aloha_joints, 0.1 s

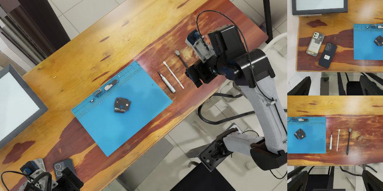R joints -13 76 96 -83 -6 -11, 274 -272 312, 46 1 -89, 0 -100 -1, 92. L joints 14 76 97 -82 6 11, 276 278 320, 49 1 -87, 2 -100 0, 81. Camera 152 61 1090, 20 -17 -97, -65 -76 0
[0.239, 1.327, 1.693, -1.436, 0.104, 0.189, 0.88, -0.228, 1.335, 1.675, -1.448, -0.113, -0.198, 0.99]

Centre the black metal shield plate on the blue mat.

[0.240, 1.322, 1.680, -1.426, 0.115, 0.196, 0.89, -0.228, 1.335, 1.675, -1.448, -0.113, -0.198, 1.00]
